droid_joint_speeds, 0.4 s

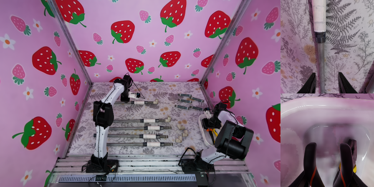R joints -29 88 52 -46 0 -30, 247 -447 42, 15 -9 -99, -2 -100 9, 58. L joints -18 128 119 -70 -4 73, 460 172 105, 18 2 -98, -98 1 -18, 38. Camera -133 45 894, 64 1 -77, -1 -100 -2

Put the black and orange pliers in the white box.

[-0.01, 0.01, 0.00, -0.01, -0.01, 0.00, 0.82, 0.00, 0.00, 0.00, 0.00, 0.00, 0.00, 0.60]
